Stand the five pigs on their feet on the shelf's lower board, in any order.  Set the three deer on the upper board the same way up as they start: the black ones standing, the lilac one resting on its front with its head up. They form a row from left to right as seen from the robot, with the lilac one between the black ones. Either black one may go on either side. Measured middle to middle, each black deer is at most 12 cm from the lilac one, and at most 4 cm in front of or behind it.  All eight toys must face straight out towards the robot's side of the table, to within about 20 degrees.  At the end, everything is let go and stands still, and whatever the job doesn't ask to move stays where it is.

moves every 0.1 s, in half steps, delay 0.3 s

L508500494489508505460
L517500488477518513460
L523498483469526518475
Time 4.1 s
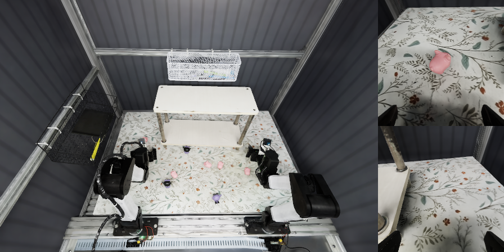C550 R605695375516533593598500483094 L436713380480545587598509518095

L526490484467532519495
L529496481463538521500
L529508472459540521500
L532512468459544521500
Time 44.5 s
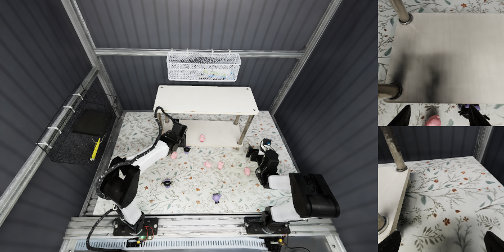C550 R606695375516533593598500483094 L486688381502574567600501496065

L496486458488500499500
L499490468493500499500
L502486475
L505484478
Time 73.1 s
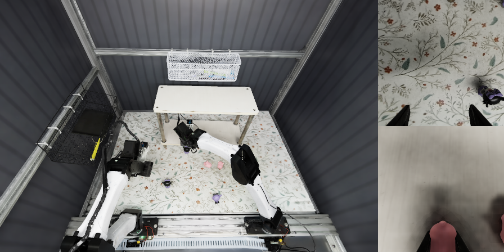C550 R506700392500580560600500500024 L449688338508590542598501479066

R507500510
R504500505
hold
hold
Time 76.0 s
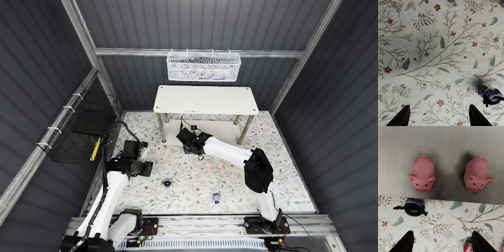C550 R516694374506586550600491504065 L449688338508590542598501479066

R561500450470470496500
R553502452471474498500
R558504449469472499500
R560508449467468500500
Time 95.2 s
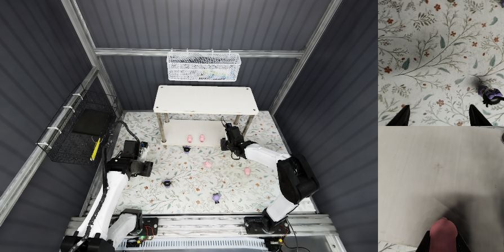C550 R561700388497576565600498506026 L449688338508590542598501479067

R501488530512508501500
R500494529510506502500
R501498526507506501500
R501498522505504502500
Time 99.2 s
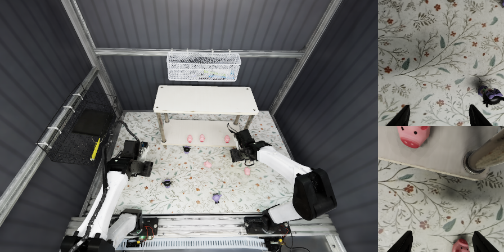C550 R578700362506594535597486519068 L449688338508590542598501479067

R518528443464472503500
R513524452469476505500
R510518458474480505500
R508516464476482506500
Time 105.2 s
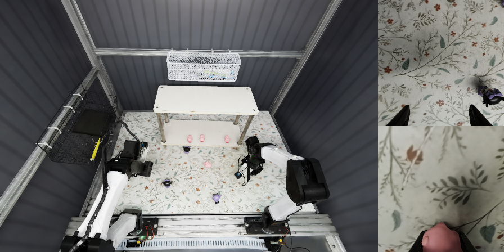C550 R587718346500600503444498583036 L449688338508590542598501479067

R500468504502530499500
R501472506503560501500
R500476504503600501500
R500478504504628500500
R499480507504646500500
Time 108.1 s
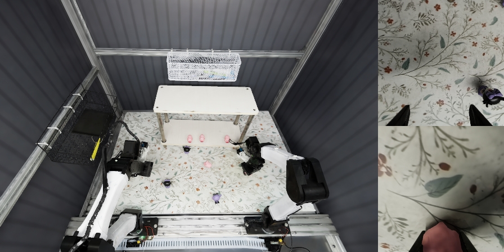C550 R589718347503600498590498543036 L449688338508590542598501479067

hold
hold
hold
R501500497500500500540
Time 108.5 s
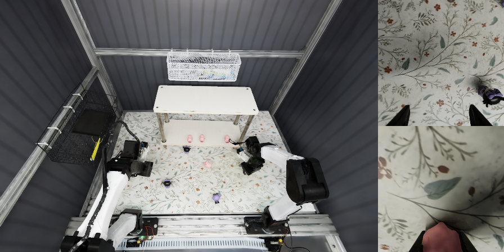C550 R589718348503600499590498543036 L449688338508590542598501479067

R501500497500500500540
R500500496500500500525
R500498496
R500498496
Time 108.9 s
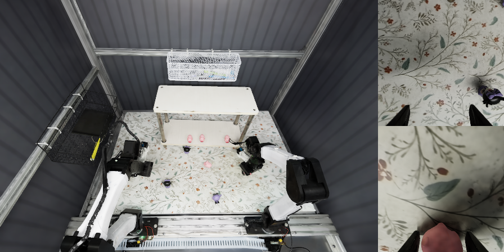C550 R589718348502600500590498543074 L449688338508590542598501479067

R501496497
R501496497
hold
R500486500
R500476500
R500454500501498502500
R500434504502496505500
R503440512507484515500
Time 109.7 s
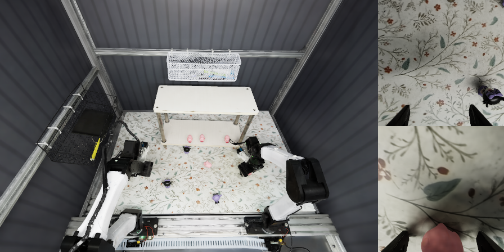C550 R589718347503600499590498543077 L449688338508590542598501479067

R506456508509472525500
R506480504509464533500
R500490504512458536500
R491496504515454539500
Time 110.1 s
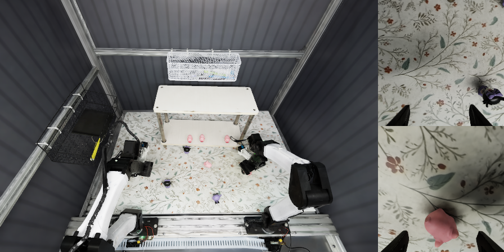C550 R590711348499600502589500546077 L449688338508590542598501479067

R486496504521450541500
R484492509527450540494
R485490511532452541494
R483486510533452540489
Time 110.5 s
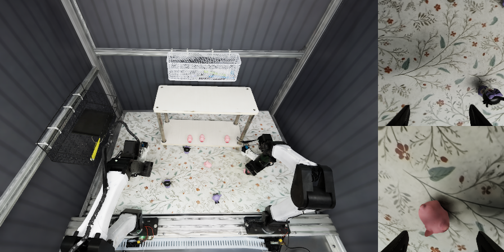C550 R592711347483598503579512560077 L449688338508590542598501479067

R482484508535454539492
R479482507538454540500
R479484503540456539500
R478484501541458538500
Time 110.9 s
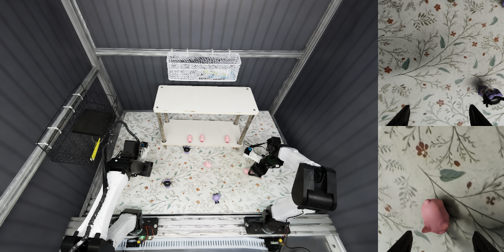C550 R593711348466593510564515576064 L449688338508590542598501479067

R478484499541458538500
R477482497542460536500
R477482497542462536500
R477484497533474529500
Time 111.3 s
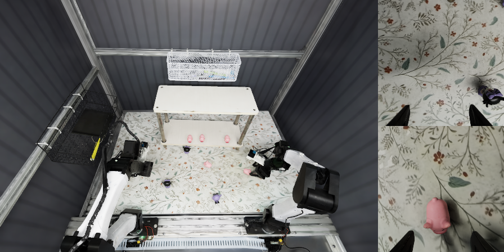C550 R593709347450585517547509588064 L449688338508590542598501479067

R479486498521482521500
R479486498510490517500
R484488498507494515500
R486490498502498514500
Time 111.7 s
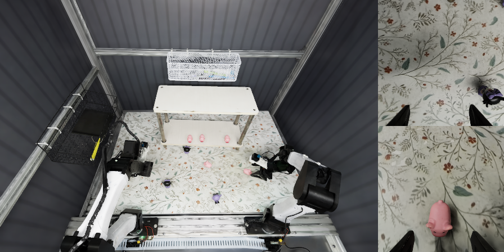C550 R592708346440577522533499594064 L449688338508590542598501479067

R486492498499500513500
R489494496499500512500
R492496497499500507500
R497496497
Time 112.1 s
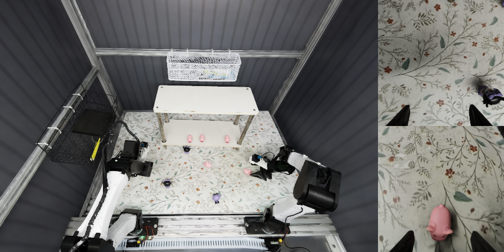C550 R591707347437574523531497595064 L449688338508590542598501479067

hold
hold
hold
hold
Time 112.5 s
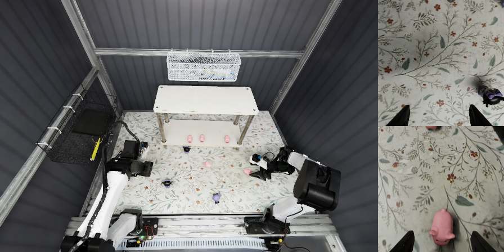C550 R590707346435572523531498595064 L449688338508590542598501479067

hold
R497514503500506500500
R494528505500510500500
R488540508500514500500
R488544517502516499500
R490538522505514498500
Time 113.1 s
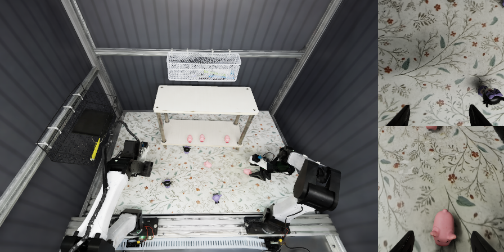C550 R589708345434572523533500595064 L449688338508590542598501479067

R492532526507512497500
R496520526507508497500
R499512522505506498500
R500506520505504498494
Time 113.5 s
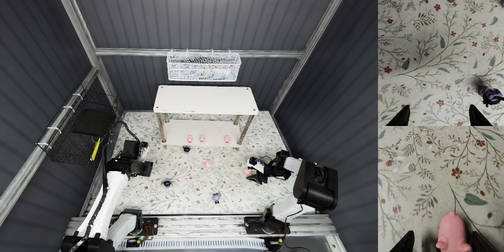C550 R588715345436572526539501592064 L449688338508590542598501479067

R499506513504502498494
R498504510504500498489
R497504508502500499489
R497504508502500499489
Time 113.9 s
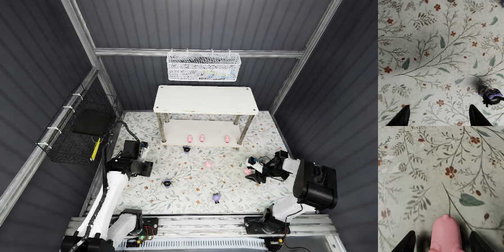C550 R588716347437572529541500591059 L449688338508590542598501479067

R497504508502500499489
R498502505502500499489
R500502504502500499489
R499500503502500499489
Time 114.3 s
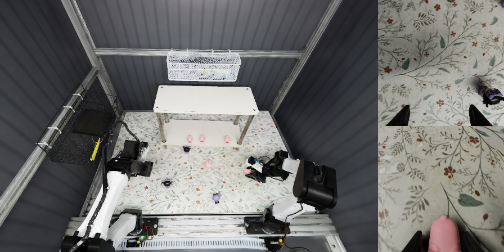C550 R587716347437572529541500591042 L449688338508590542598501479067

R500500500502500499489
R499500498500500500489
R499500498500500500489
R499500498500500500494
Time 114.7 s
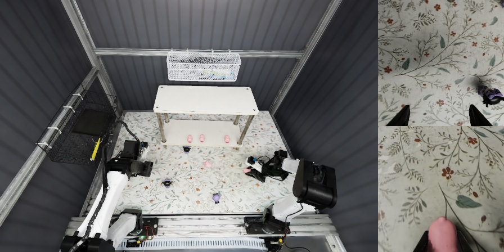C550 R587716348437572530541499591028 L449688338508590542598501479067

R499500498500500500494
R500490500500500500494
R500478500500500500504
R494460507500502500500
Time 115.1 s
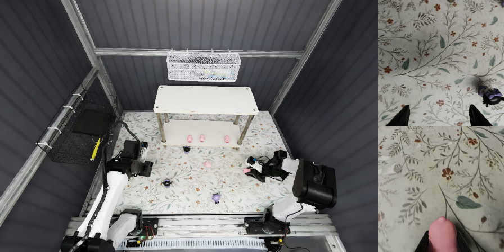C550 R587716348437572530541498591027 L449688338508590542598501479067

R488442517502504499500
R472436541502510499500
R462440557502518499500
R468456552499518498500
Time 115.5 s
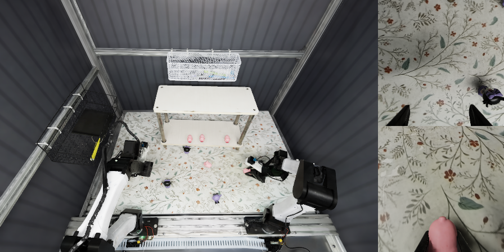C550 R586713348437572529541499591027 L449688338508590542598501479067

R471460562501526497500
R471458577502530495500
R477458574506528495500
R474452582510532493500
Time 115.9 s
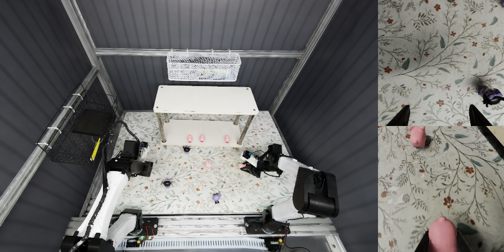C550 R578707352437571530545503589027 L449688338508590542598501479067

R471448586510536493500
R473448580513532494500
R468442585515536495500
R467440587515542495500
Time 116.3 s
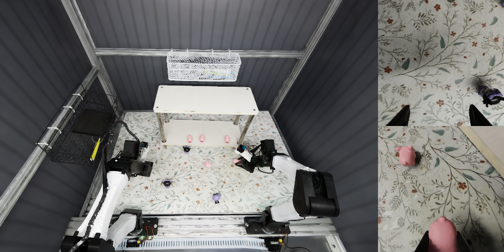C550 R570705358441573533554506584027 L449688338508590542598501479067

R475444580515538495500
R466438586518544496500
R464438591518552496500
R475444581518546496500
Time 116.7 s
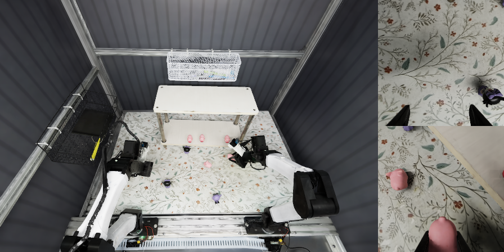C550 R562701364446575539563505578027 L449688338508590542598501479067

R473446585519550498500
R474450589517558499500
R470452595517566499500
R466450594520568500500
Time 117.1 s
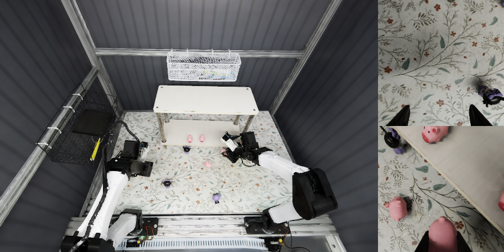C550 R555697370455576547575504566027 L449688338508590542598501479067

R479454595521572502500
R487458593521574502500
R491462592521574502500
R493466587521574502500
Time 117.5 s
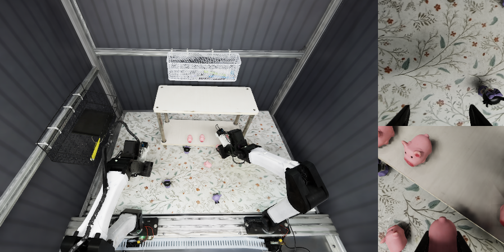C550 R547697376470578555589502546027 L449688338508590542598501479067

R500474577521566502500
R508480567520558500500
R513482558518548501500
R513472549518536501500
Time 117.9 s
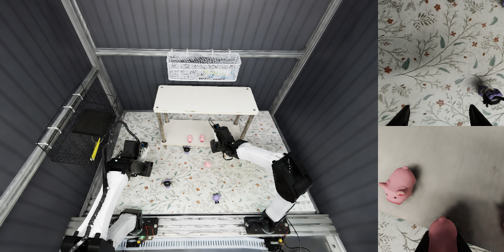C550 R542698385487577562598500520027 L449688338508590542598501479067

R513472543518526501500
R512478536517518499500
R508482538516514497500
R507486539516514497500
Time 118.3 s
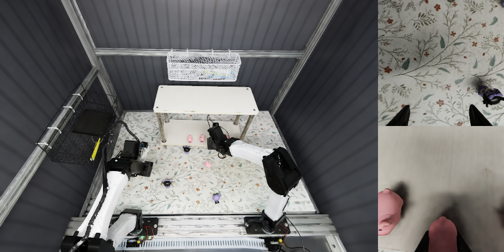C550 R543700388497576564600500505027 L449688338508590542598501479067

R507492539514512498500
R507496534513510499500
R507496530512508497500
R507496525510508498500
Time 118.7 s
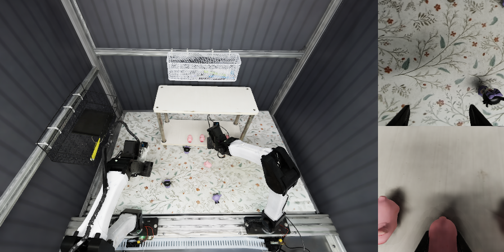C550 R543700390499575566600500502027 L449688338508590542598501479067

R506496524507508497500
R508496523507508497500
R508496523507508497500
R509496520507508497500
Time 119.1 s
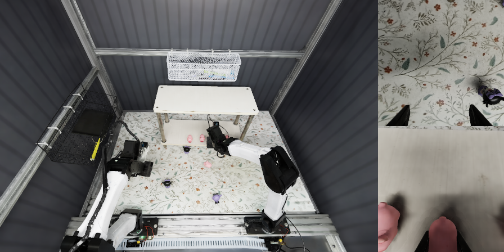C550 R543700391499574567600501501027 L449688338508590542598501479067

R507496516507506497500
R507496510505504498500
R505496506
R504496505
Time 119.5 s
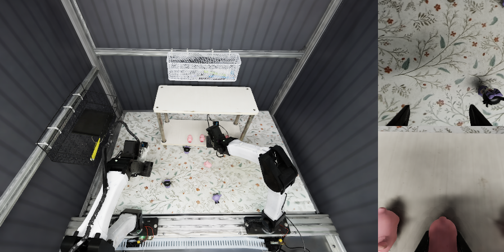C550 R543700393500573569600500499027 L449688338508590542598501479067

R503496503
R503496503
R501496502
R501496502
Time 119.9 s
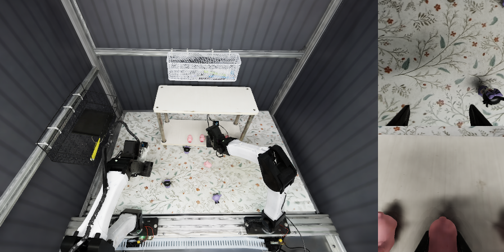C550 R543700393502572569600499498027 L449688338508590542598501479067

R501496502
R501496502
R501496502
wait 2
R501496502
hold
R501496502500500500532
R501496502500500500532
R501498502500500500519
R496496502
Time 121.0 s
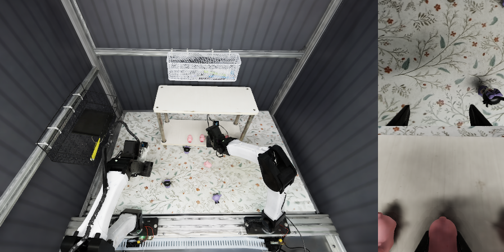C550 R543700393502572569600499498040 L449688338508590542598501479067

R496496502
R496496502
R496490491 L519504507496512502500
R495486480 L536508512494524501500
R497472455 L549510517491534500500
R500456432 L556502523494540496500
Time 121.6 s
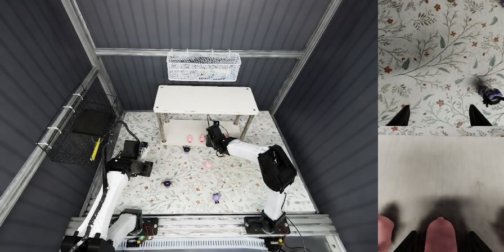C550 R544700393502572569600499498058 L449688338508590542598501479067

R499446419 L554494526498538496500
R512440415500500504500 L557496525499538494500
R529450419497500503500 L559498524499540494500
R542464417491500500500 L558500522499540494500
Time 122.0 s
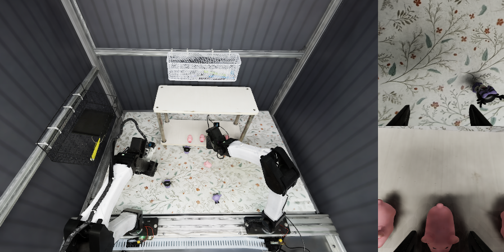C550 R543698388503573569600497499058 L455692340514593533594499465067

R557476426487498499500 L564500524500542491500
R569484434482494499500 L571500525500546489500
R562496443482492499500 L563498522500540491500
R567502445480488500500 L565500521501540488500
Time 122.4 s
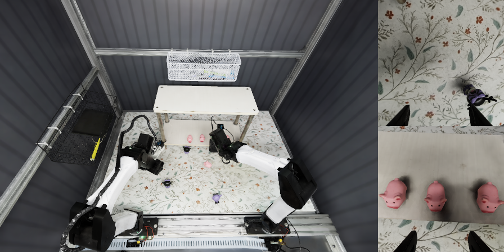C550 R547689378501573569600499500058 L463693343521594527586495449067

R563504441478484501500 L567500518503542488500
R556506440478484501500 L565500517503538488500
R556502435478482501500 L568500520503540488500
R556506429478480501500 L570502519502542486500
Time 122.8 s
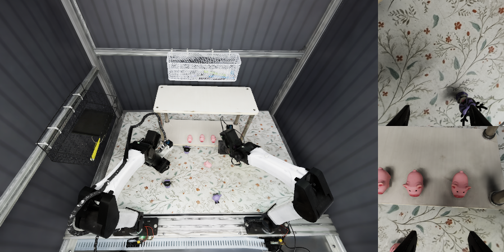C550 R559686371501577563600498500058 L473695346529594519573491432067

R553510428477480502500 L568502520502540486500
R552512421477480502500 L571504516504540485500
R549512419477478502500 L572502514505540482500
R548516417478478499500 L572502514505540482500
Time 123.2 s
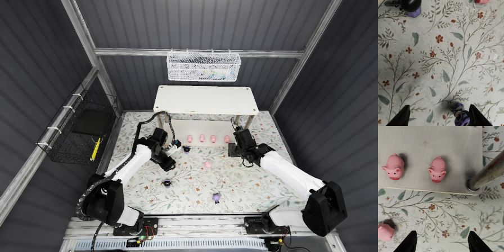C550 R571684364500582558600498504058 L482698349536592513559488420067

R544516412478478499500 L575502515505540482500
R541518407476478500500 L576504514506542480500
R538522408477478502500 L574504513506540480500
R531522413478480501500 L582508511507544477500
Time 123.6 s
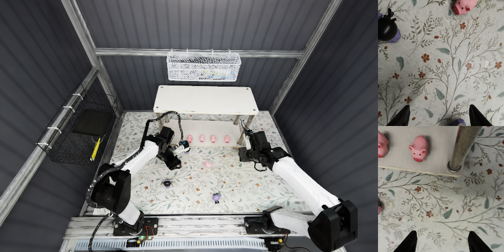C550 R580683357498585553600497508058 L490700351542591507546486412067

R521522420479480503500 L592510513508548474500
R506522440484482503500 L574504508508538479500
R495522456486486504500 L576506507509540476500
R486522469489488505500 L582506507510542474500
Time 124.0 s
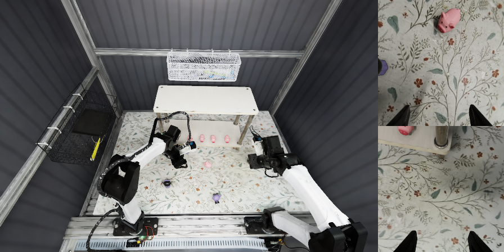C550 R589682346498589546599495514058 L502703354550587500525485404067

R485518476492492506500 L570504508509536476500
R486516480493494508500 L572508505509536476500
R487516482493494508500 L569504502511536475500
R488512483494494507500 L571504505510534474500
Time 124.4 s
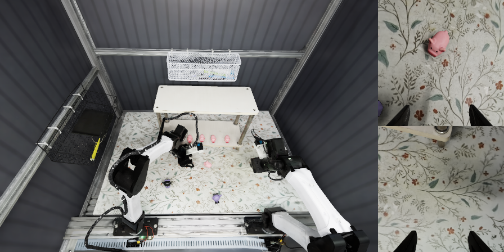C550 R590683343497590543598495518058 L513706357556582494506488401067

R493506490 L564504502509532476500
R496502495 L555502499507528477500
L550498499506524480500
L545498497504522480500
